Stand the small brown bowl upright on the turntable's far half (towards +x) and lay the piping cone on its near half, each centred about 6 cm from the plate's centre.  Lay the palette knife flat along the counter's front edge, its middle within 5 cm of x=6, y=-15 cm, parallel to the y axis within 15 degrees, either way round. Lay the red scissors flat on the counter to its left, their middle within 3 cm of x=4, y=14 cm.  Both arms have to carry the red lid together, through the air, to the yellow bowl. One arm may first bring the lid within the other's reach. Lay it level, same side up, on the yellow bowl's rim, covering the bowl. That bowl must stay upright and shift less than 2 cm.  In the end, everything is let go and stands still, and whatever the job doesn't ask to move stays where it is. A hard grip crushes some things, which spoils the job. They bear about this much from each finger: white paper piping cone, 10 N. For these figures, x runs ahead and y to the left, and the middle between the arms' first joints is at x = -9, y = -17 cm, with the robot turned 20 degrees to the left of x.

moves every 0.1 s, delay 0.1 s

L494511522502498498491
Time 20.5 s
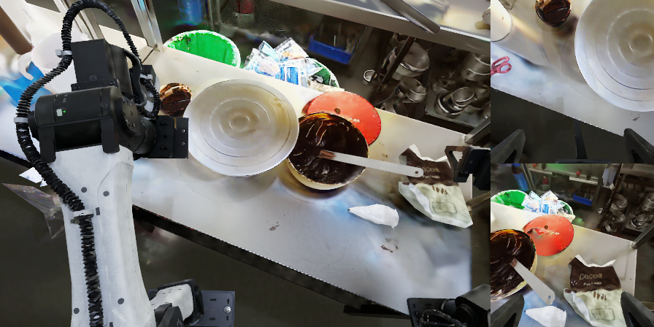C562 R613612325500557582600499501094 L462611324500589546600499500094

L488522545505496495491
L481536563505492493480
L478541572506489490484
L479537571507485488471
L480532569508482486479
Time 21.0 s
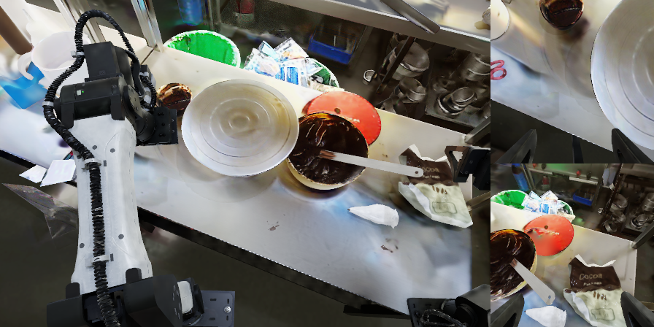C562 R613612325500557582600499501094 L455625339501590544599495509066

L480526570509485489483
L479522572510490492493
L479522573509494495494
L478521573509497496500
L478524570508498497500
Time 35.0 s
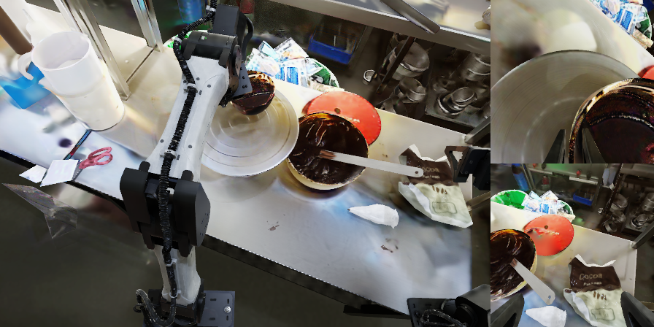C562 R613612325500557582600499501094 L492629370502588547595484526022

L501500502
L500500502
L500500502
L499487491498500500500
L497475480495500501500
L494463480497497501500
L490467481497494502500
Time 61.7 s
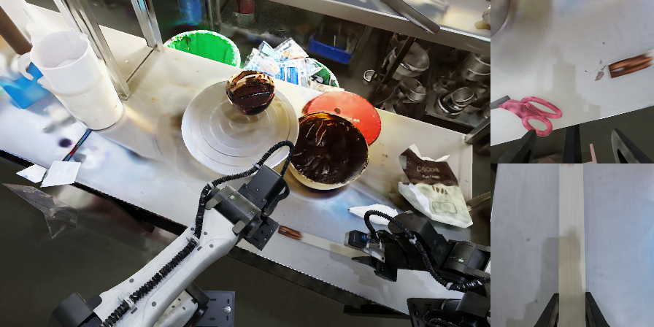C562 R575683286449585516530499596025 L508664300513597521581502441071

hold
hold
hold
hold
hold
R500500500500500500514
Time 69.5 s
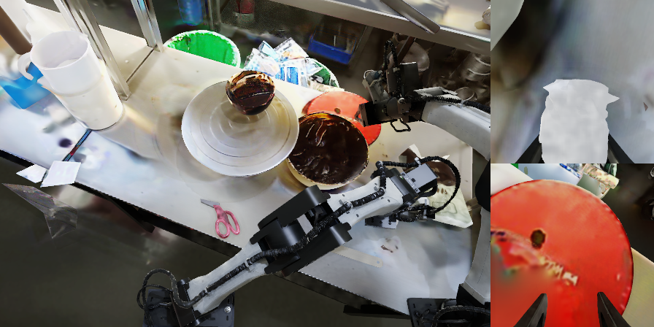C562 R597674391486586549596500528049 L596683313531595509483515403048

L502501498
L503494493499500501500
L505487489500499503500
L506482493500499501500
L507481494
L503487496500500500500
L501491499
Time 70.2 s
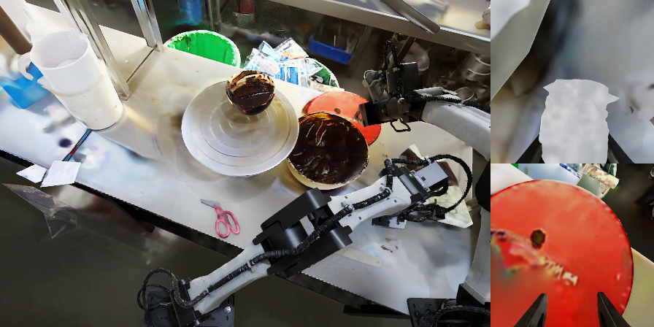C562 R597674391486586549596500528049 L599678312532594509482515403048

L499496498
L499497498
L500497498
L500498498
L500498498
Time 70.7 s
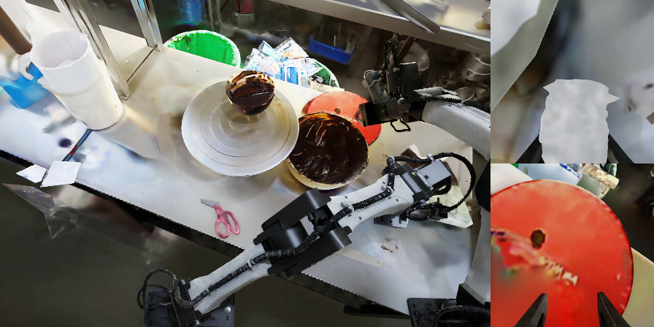C562 R597674391486586549596500528049 L599677312532595508482515403048

L500498498
L500498499
L501498499
L501498499
hold
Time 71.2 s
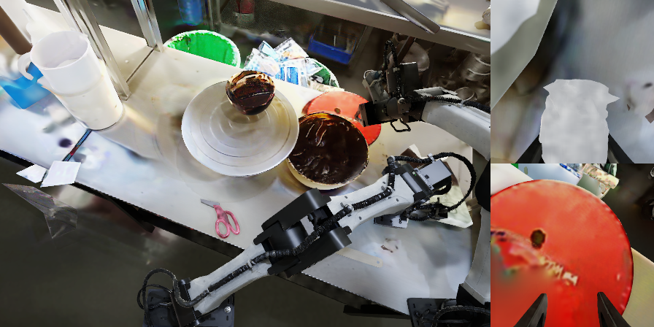C562 R597674391486586549596500528049 L599676312532595508482515403048

hold
hold
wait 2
L486479505501496496500
L472457510502492492500
L453441510501490492500
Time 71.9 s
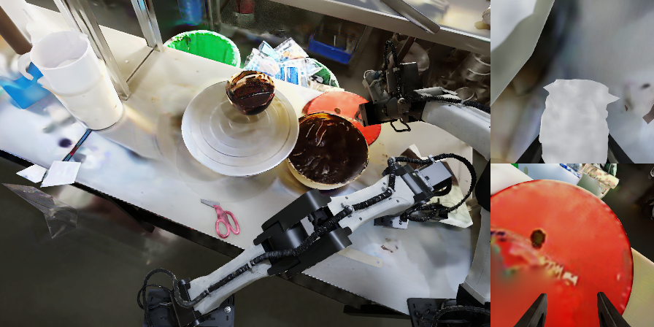C562 R597674391486586549596500528049 L594678310528596506483511402048

L449419513503489488500
L445417513503489488500
L438430506500490493500
L436446503497491497500
L433457502495492500500
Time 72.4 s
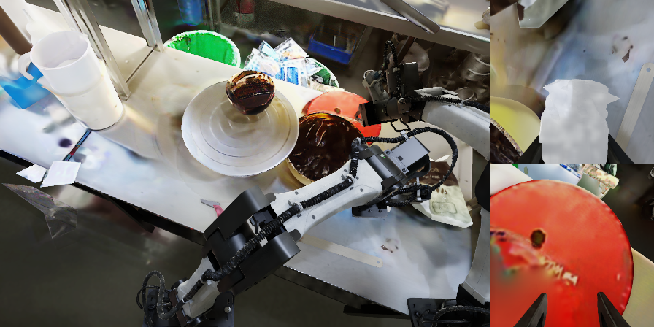C562 R597674391486586549596500528049 L575654313534593513497515401048

L432461506496492501500
L431460509497492501500
L433454515499492499500
L435451519501493498500
L436455522502493498500
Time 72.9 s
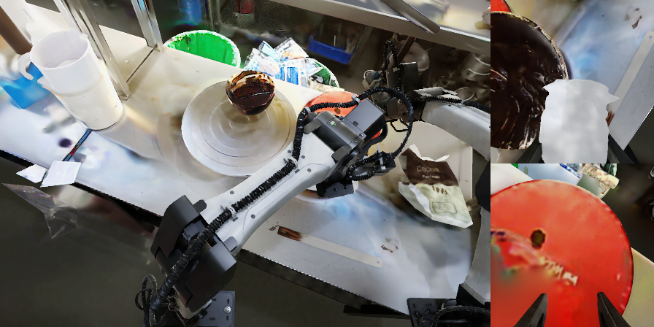C562 R597674391486586549596500528049 L547638320530594515514511402048

L438457524503495497500
L437465523503497498500
L436471524503499498500
L437484526502501499500
L438494528501502499500
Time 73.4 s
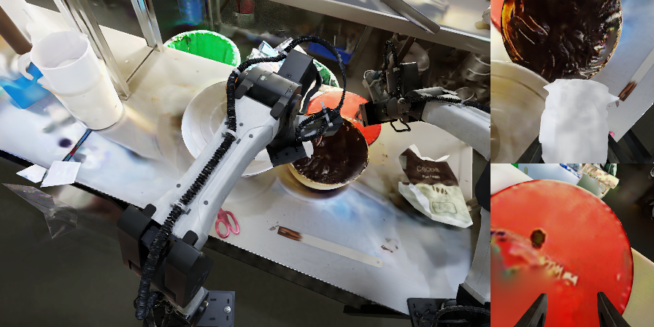C562 R597674391486586549596500528049 L521629334528594520528512405048

L441498529502503499500
L444501531503502499500
L461513527504502498500
L475523522505502498500
L492521511506503497500
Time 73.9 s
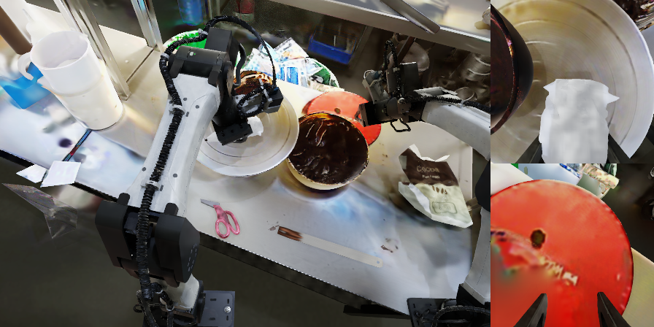C562 R597674391486586549596500528049 L497633345525594523534513407048

L502513504507503497500
L503502503508503496500
L502495501508502496500
L501497500504502499500
L500501498500502502500
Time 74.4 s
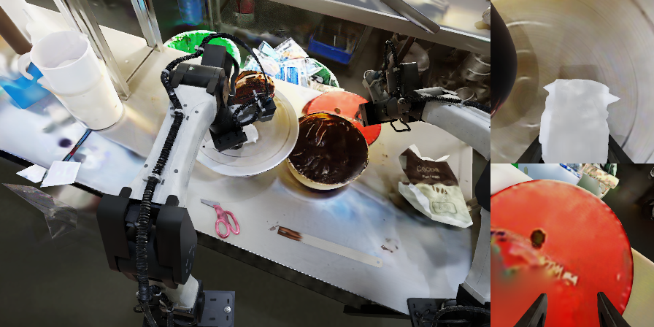C562 R597674391486586549596500528049 L497640346525594522533513407048

hold
hold
hold
hold
hold
hold
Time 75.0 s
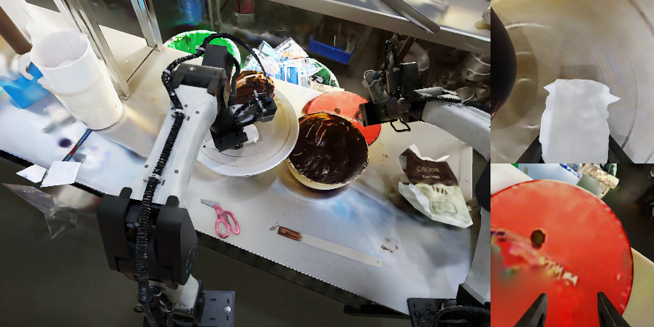C562 R597674391486586549596500528049 L498640346525594522533514406048

L498500500
L498500500
L498500500
hold
hold
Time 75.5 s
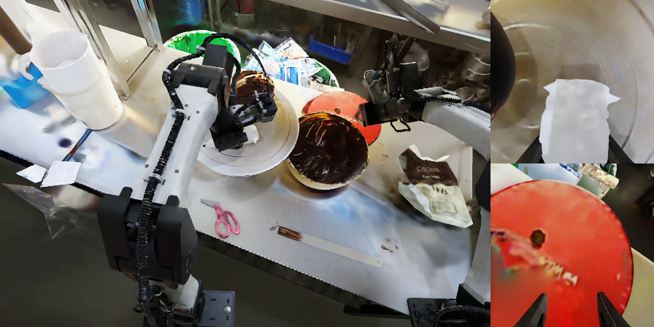C562 R597674391486586549596500528049 L498640346524594522531514406048

R500510496 L499500500500500500518
R501521492498500499500 L499500500500500500518
R501527490 L495487492497500499510
R502527491 L491474484494501498500
R502525492499501498500 L497462486495496492500
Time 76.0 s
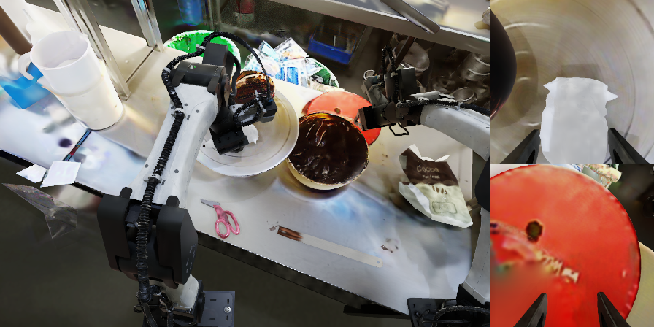C562 R597679389486587547596500528049 L497636345523595521530513406065

R502524492499501498500 L503458489495490486500
R504528484493501497500 L516470494495483477500
R505534474488501496500 L526479499496476469500
R507538469485501496500 L530484500495472465496
R508543466483501495500 L530479500497469463500
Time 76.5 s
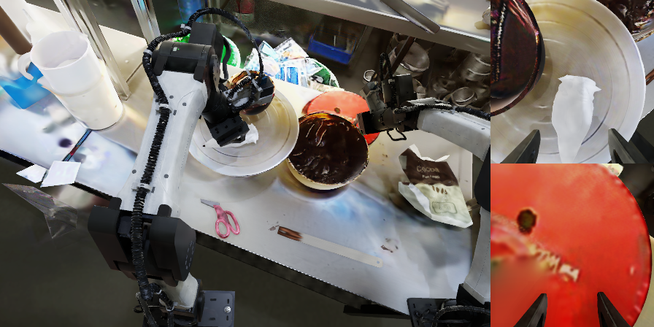C562 R597682388487587547596500527049 L499628344534591522546504411064

R511538473485500496500 L532469502500469462494
R514532481487499496500 L534465503501470461500
R517533484487498497500 L536466503502470461495
R518533487487498498500 L537469503501471461500
R522533489487498498500 L539472503503469461495
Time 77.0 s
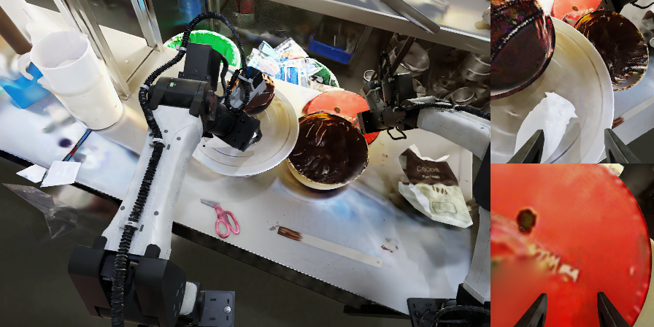C562 R598682390486587547596500528049 L508626341554576536576475440056

R525534490487499498500 L538471505505467462500
R526534490486499498500 L540471503507466460494
R525534489486499498500 L541469503509465458500
R524534487486500498500 L543471499510464455494
R522535486486500498500 L544470497510464453500
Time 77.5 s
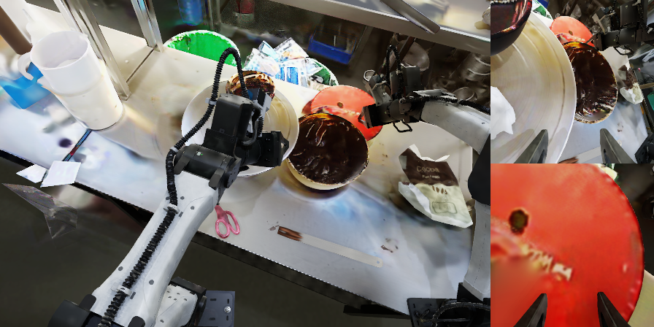C562 R604682396485587547596500529049 L525630333561557555578445470048

R519534484487500498500 L541471495510464452495
R516535483487501498500 L536470496509464450500
R513534479487501498500 L528471497508464450500
R512535478487501498500 L523473498506464450500
R511534478487501498500 L517479500504465452500
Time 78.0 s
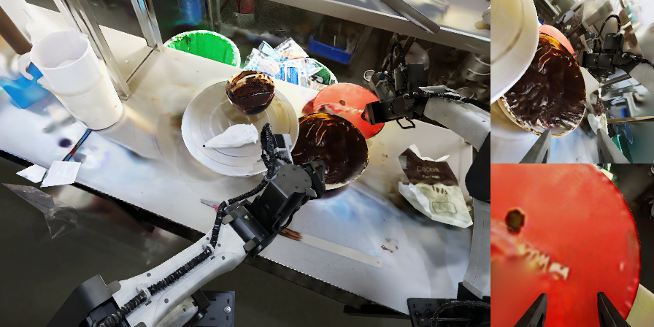C562 R606682398486587547596500529049 L544636325557535574562422490044

R511534478487500498500 L512483499502466452500
R511534478487501498500 L509478501502467451500
R511534478487501498500 L508474501502469451500
R511534478487501498500 L507477501501473456500
R512534478487501498500 L508477500501476460500
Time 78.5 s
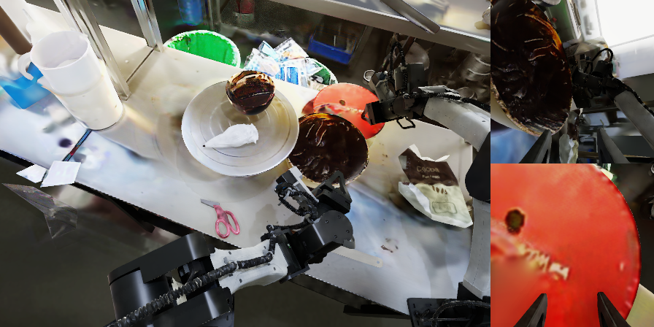C562 R606682398486587547596500529049 L556642322537517591528404506044

R511534478487500498500 L506478500502483468500
R511534478487501498500 L505482499502488475500
R511534478487501498500 L501483500502492482500
R511534478487500498500 L501483500502496486500
R511534478487501498500 L500484499502497488500
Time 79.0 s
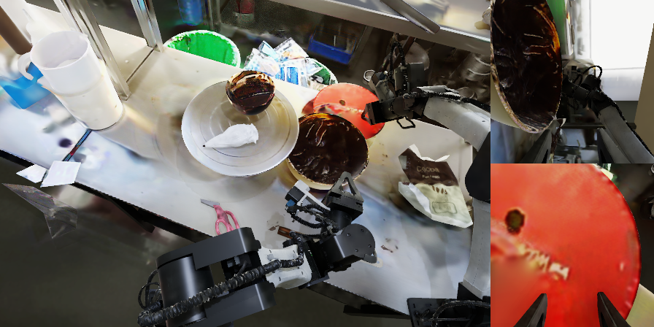C562 R606682398486587547596500529049 L560641321527510596509401508044

R511534478487501498500 L499485499502498489500
R512534478487501498500 L500486499502498490500
R511534478487501498500 L500486500502499490500
R511534478487501498500 L500486500502499490500
R511534478488501498500 L500486499502499490500
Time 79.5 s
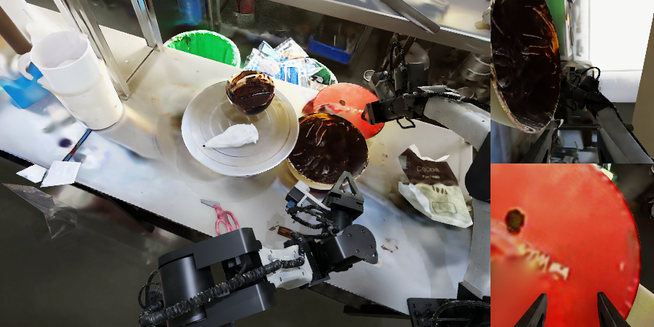C562 R606682398486587547596500529049 L559641321527509596508401507044

R511534478488501498500 L500488499501499491500
R511534478487501498500 L500491500501499494500
R512534478487501498500 L500494500501500496500
R511534478488501498500 L500496500
R511534478488501498500
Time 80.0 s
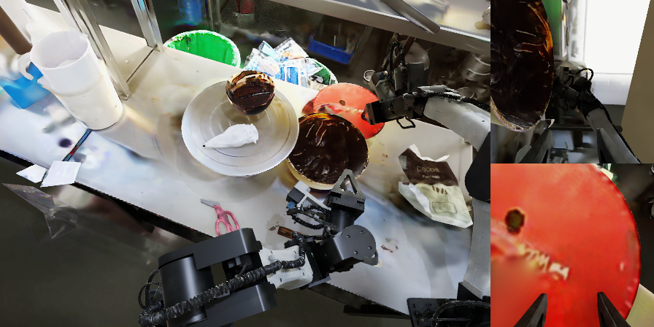C562 R606682398486587547596500529049 L560638321527505596500400506044

R512534478488501498500
R511535478487501498500
R512535478487501498500
R512531484490501499500
R512528490492501500500
R516528492492501500500
R518529491492501499500
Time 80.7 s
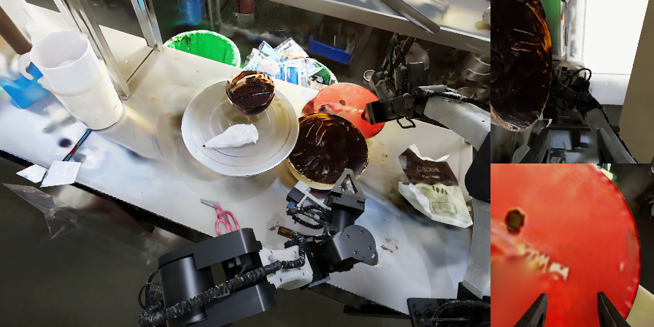C562 R607682399486587547596500529049 L560637321527505596499400505044

R516529488491501499500
R512529485490501499500
R510529485490501499500
R509529484490500499500
R509529483490500499500
